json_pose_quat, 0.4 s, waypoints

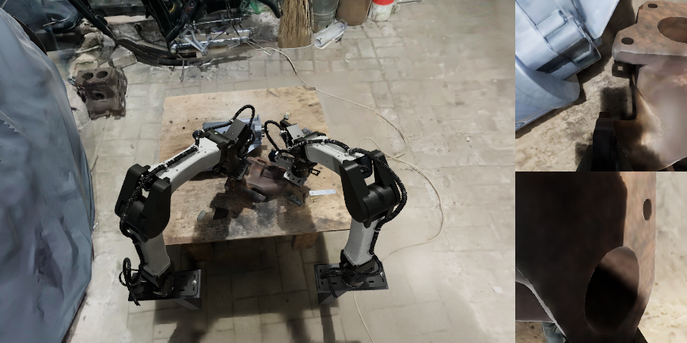R 319 -145 33, 9 5 -99, 80 -59 4, 29. L 332 63 88, 25 -6 -97, -47 -88 -6, 15. Camera -173 -9 931, 51 -1 -86, -4 -100 -2
{"right": {"position": [0.319, -0.145, 0.033], "rotation": [0.004, -0.891, -0.451, -0.053], "gripper": 0.029}, "left": {"position": [0.332, 0.063, 0.088], "rotation": [0.000, -0.960, 0.246, -0.130], "gripper": 0.015}}

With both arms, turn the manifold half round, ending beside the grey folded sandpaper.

{"right": {"position": [0.303, -0.146, 0.102], "rotation": [-0.009, -0.887, -0.449, -0.110], "gripper": 0.000}, "left": {"position": [0.310, 0.050, 0.156], "rotation": [-0.020, -0.953, 0.236, -0.188], "gripper": 0.000}}
